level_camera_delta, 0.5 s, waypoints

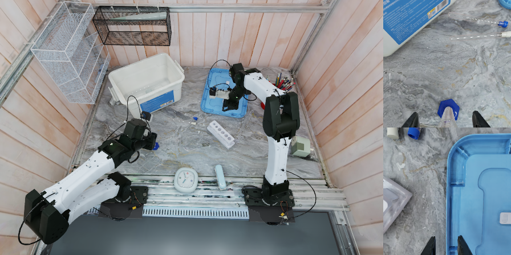R 151 803 601, -33 94 7, 21 0 98, 22. L -194 762 428, 19 71 68, 96 1 -28, 53. Camera 880, -1 86 52, 100 1 0

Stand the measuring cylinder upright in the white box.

R500500501500500500499 L501501501500500499499
